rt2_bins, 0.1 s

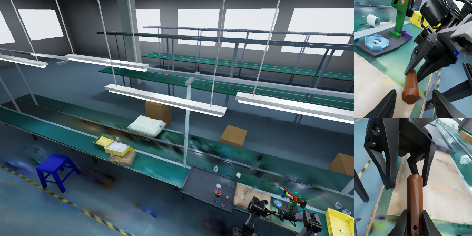R 268 -59 60, 24 87 -43, 93 -8 35, 21. L 256 -8 79, 21 -93 -31, -90 -31 32, 56. Camera -861 589 1754, 80 25 -54, 30 -95 0

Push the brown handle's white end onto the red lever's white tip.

0 128 128 128 128 128 128 255 128 126 127 128 129 127 100
